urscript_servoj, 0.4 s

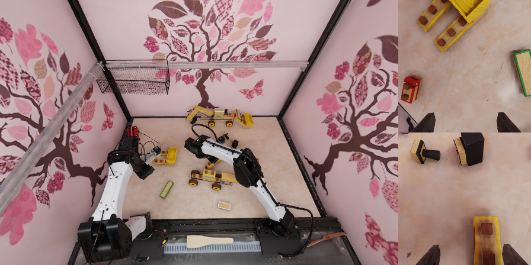R joints 48 142 122 -79 43 106, 386 -51 70, 44 -54 -72, -81 -59 -5, 59. L joints 7 67 58 -61 6 52, 251 316 160, 34 -6 -94, -70 -69 -21, 59. Camera -123 63 887, 63 -1 -77, -2 -100 0
servoj([0.8376, 2.4725, 2.1304, -1.3723, 0.7570, 1.8536]) # right
rq_move(94) # right
servoj([0.1207, 1.1713, 1.0099, -1.0690, 0.1006, 0.9146]) # left
rq_move(93) # left

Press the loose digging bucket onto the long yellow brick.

servoj([0.7201, 2.2989, 2.0176, -1.1542, 0.5382, 1.4925]) # right
rq_move(90) # right
rq_move(92) # left
